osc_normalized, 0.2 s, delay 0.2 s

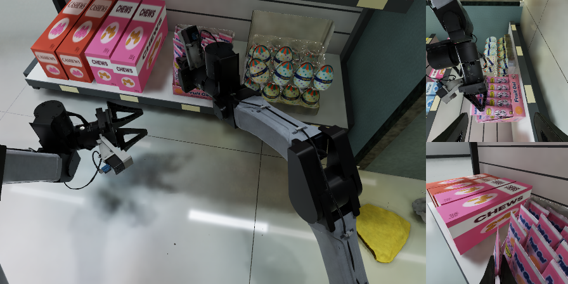R 607 28 133, 79 57 -20, 59 -81 2, 7. L 439 123 84, 31 -95 -3, -2 3 -100, 76. Camera 9 -17 641, 56 -5 -83, -3 -100 4

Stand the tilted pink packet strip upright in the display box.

[0.014, 0.010, 0.002, -0.013, 0.022, 0.000, 0.87, 0.000, 0.000, 0.000, 0.000, 0.000, 0.000, -0.65]
